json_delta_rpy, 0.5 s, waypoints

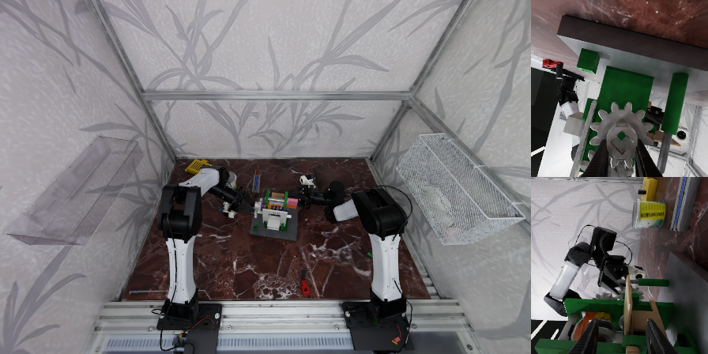R 416 -55 114, 14 99 1, 4 1 -100, 44. L 360 110 105, -25 -84 -48, 96 -15 -24, 23. Camera -51 61 800, 64 -1 -77, -1 -100 0

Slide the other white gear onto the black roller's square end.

{"right": {"position": {"x": 0.0, "y": 0.0, "z": -0.1}, "rotation": {"roll": 0.0, "pitch": 0.1, "yaw": 0.0}, "grip": 0.47}, "left": {"position": {"x": -5.6, "y": -6.8, "z": -1.8}, "rotation": {"roll": -0.1, "pitch": 0.7, "yaw": -0.2}, "grip": 0.13}}
